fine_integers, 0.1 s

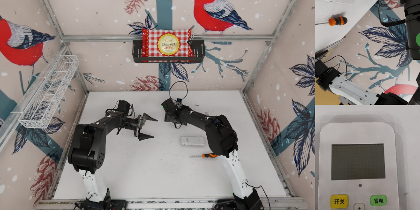R 490 -58 19, 54 -17 -82, -25 -97 3, 90. L 329 85 155, -7 -96 -26, 68 -24 69, 84. Camera -126 70 885, 64 -1 -77, -1 -100 0
49029,-5781,1929,28801,-3500,8910,8962,32929,8504,15534,17655,6354,-5887,8352

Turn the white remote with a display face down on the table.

49861,-5573,1249,29115,-3410,8927,9074,32621,8769,16873,17263,6187,-6020,8460
